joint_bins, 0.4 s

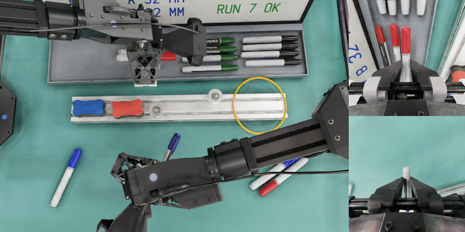R joints 15 42 -28 0 79 -50, -140 37 73, 2 -4 -100, 41 91 -2, 12. L joints 12 22 10 13 60 5, 134 70 56, 19 6 -98, -98 -2 -19, 13. Camera -130 1 681, 20 0 -98, 0 -100 -1

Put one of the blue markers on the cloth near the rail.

125 161 97 127 130 152 0 129 134 131 130 120 127 0
